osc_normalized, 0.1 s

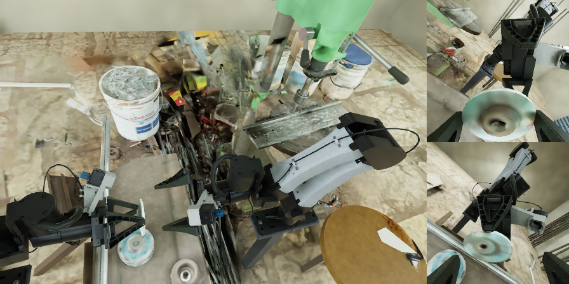R 22 -33 216, -1 100 -4, 71 4 71, 92. L 31 25 184, 1 -99 -13, -73 -10 68, 79. Camera -229 -3 739, 59 -27 -76, -28 -95 13

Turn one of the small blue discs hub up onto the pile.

[-0.051, -0.065, -0.023, -0.122, -0.013, 0.031, -1.00, -0.004, 0.025, -0.062, 0.178, -0.088, -0.091, -0.47]
